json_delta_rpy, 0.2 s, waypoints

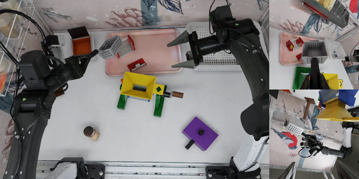R 371 -69 316, -11 95 -28, -93 -20 -32, 70. L 356 227 337, 78 -49 -40, -19 -79 59, 17. Camera -11 7 905, 40 8 -91, 2 -100 -8

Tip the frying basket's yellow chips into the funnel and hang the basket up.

{"right": {"position": {"x": -0.2, "y": 0.0, "z": -0.2}, "rotation": {"roll": -0.1, "pitch": 0.6, "yaw": 0.0}}, "left": {"position": {"x": 67.5, "y": 48.7, "z": -39.9}, "rotation": {"roll": 12.3, "pitch": -7.8, "yaw": 12.0}, "grip": 0.00}}
